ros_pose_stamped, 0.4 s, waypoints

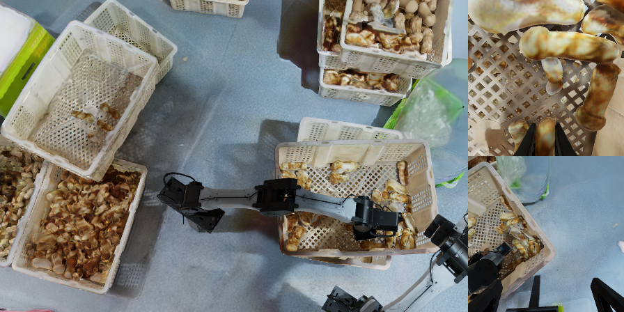R 279 -362 679, 46 -2 -89, -3 -100 1, 94. L 246 -184 377, 15 -17 -97, -76 -65 0, 20. Camera -241 -17 2209, 24 16 -96, 56 -83 0
right_pose: {position: {x: 0.2786, y: -0.3619, z: 0.6794}, orientation: {x: 0.971, y: -0.014, z: 0.237, w: 0.007}}
right_gripper: {position: 0.0944}
left_pose: {position: {x: 0.2459, y: -0.1840, z: 0.3769}, orientation: {x: 0.903, y: -0.415, z: 0.103, w: 0.046}}
left_gripper: {position: 0.0200}

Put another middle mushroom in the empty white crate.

right_pose: {position: {x: 0.2786, y: -0.3618, z: 0.6794}, orientation: {x: 0.971, y: -0.014, z: 0.237, w: 0.007}}
right_gripper: {position: 0.0946}
left_pose: {position: {x: 0.2518, y: -0.0690, z: 0.5050}, orientation: {x: 0.948, y: -0.296, z: 0.108, w: 0.032}}
left_gripper: {position: 0.0173}
